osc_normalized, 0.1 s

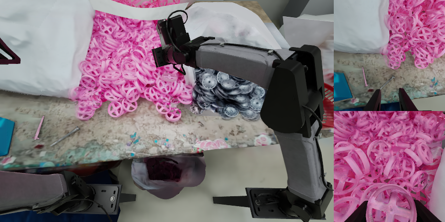R 522 82 140, 75 34 -57, 41 -91 0, 64. L 280 437 305, 48 -2 -88, -1 -100 2, 27. Camera 6 52 522, 53 1 -85, 2 -100 0

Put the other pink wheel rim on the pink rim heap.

[0.003, 0.000, -0.004, 0.000, 0.000, 0.000, 0.01, 0.000, 0.000, 0.000, 0.000, 0.000, 0.000, 0.40]
